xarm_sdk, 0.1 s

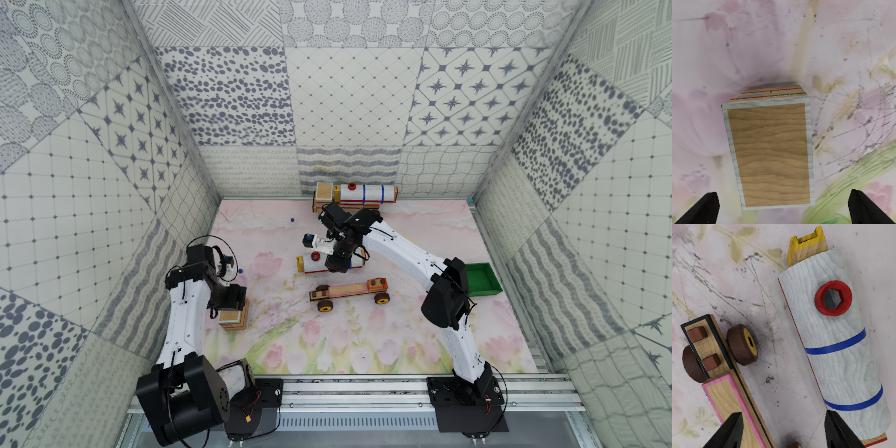R 333 59 153, 13 27 -95, 97 -25 6, 50. L 212 370 125, 18 1 -98, -2 -100 -1, 80. Camera -112 59 894, 63 -1 -78, -1 -100 0
right.set_servo_cartesian([332.9, 59.1, 152.9, 176.3, -17.0, 76.7])
right.set_gripper_position(484)
left.set_servo_cartesian([212.1, 369.6, 125.0, -179.4, -10.4, -1.4])
left.set_gripper_position(779)

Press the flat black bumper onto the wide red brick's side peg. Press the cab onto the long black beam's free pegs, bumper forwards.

right.set_servo_cartesian([363.9, 68.4, 143.2, 180.9, -22.6, 77.2])
right.set_gripper_position(476)
left.set_servo_cartesian([216.6, 379.3, 105.3, -180.0, -9.8, 3.8])
left.set_gripper_position(789)
